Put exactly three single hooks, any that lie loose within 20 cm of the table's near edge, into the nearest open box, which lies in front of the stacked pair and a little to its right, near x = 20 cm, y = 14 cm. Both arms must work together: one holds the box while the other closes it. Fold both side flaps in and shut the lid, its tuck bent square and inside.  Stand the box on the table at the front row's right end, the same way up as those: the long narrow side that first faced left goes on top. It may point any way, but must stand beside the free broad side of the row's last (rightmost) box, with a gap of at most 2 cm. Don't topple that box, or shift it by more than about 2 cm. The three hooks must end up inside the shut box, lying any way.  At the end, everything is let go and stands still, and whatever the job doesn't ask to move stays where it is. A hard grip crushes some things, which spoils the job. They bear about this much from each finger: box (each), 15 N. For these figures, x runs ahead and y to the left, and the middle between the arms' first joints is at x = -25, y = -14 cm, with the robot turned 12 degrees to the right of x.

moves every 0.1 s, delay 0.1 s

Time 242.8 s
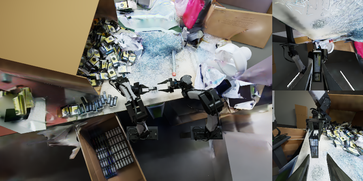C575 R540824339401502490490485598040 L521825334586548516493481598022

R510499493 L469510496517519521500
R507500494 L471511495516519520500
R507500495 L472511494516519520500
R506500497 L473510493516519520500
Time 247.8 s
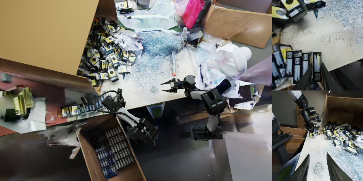C575 R544824338401502488488483598040 L471843319506586550599501485022

L501510497496499496500
L501506498497499497500
L500503499
L500503499
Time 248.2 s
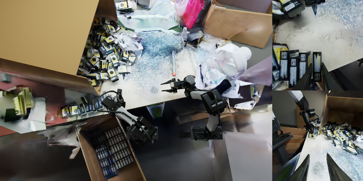C575 R544824338401502488488483598040 L471846318509587549599498485022

L500503499
L500503499497499499507
L500503499497499499507
hold
L498498499
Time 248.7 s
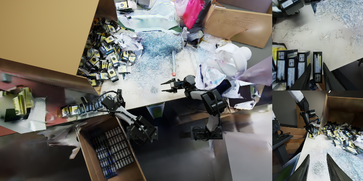C575 R544824338401502488488483598040 L471847318510587548599496485028

L498497500
L497497501
L495485503504500505500
L493473505507500509500
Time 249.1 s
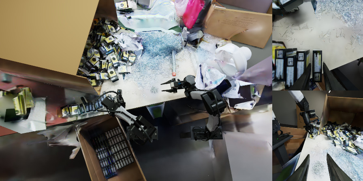C575 R544824338401502488488483598040 L471847317510588546599496486028

L493461507510500512500
L493456507510500512500
L497450506507500508500
L500444505504500505500
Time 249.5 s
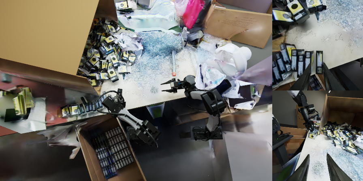C575 R544824338401502488488483598040 L470837318502585552599506487028

L499457506504501505500
L497474507504501505500
L500490503502501502500
L501494502
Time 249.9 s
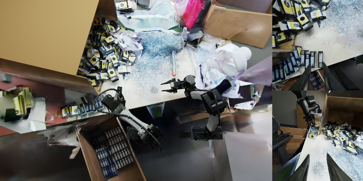C575 R544824338401502488488483598040 L470827319500584554599509487028

L500494503
L500493503
L500494503
L500495502
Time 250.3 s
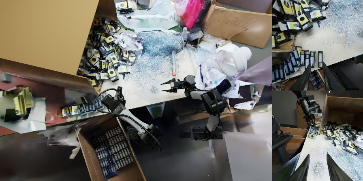C575 R544824338401502488488483598040 L470826319500584554599509487028

L500497501
L501498501
hold
hold
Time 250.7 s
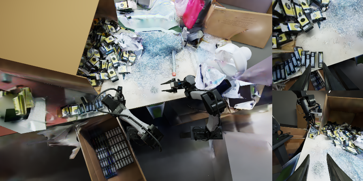C575 R544824338401502488488483598040 L470825319499584555599510486028

hold
hold
hold
hold
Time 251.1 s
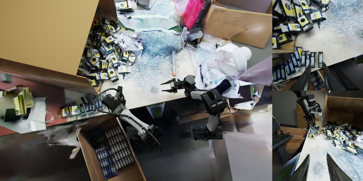C575 R544824338401502488488483598040 L470825319499584555599510486028

hold
hold
hold
hold
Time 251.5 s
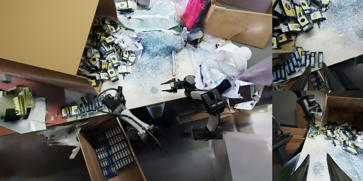C575 R544824338401502488488483598040 L470825319499584555599510486028

hold
hold
hold
hold
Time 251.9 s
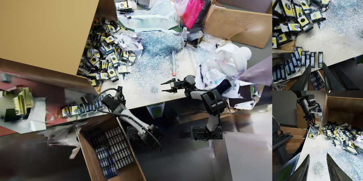C575 R544824338401502488488483598040 L470825319499584555599510486028

done
